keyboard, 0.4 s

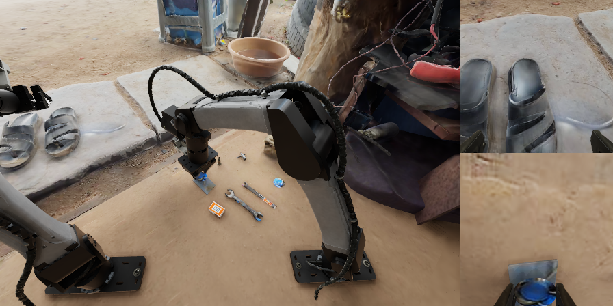R -70 514 356, -2 100 2, 70 0 71, 36. L -578 367 492, -23 59 77, 94 -8 34, 93. Camera 541, 4 75 66, 100 -5 0

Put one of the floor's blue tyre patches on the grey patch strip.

R> a1 f1 x2
